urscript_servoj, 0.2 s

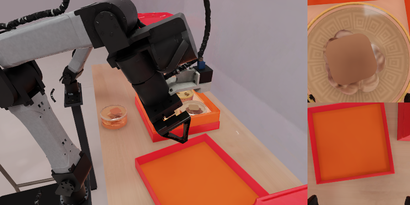R joints -27 73 90 -82 -12 -24, 248 -397 294, 46 0 -89, -1 -100 -1, 92. L joints -32 124 96 -45 29 58, 359 -9 75, -5 -54 -84, -100 8 0, 93. Camera 92 -737 586, 26 80 -54, 95 -30 1
servoj([-0.4650, 1.2720, 1.5640, -1.4304, -0.2095, -0.4155]) # right
rq_move(2) # right
servoj([-0.5565, 2.1624, 1.6676, -0.7907, 0.5094, 1.0174]) # left
rq_move(0) # left

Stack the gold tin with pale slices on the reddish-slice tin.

rq_move(0) # right
servoj([-0.5675, 2.1778, 1.6647, -0.7587, 0.4914, 0.9772]) # left
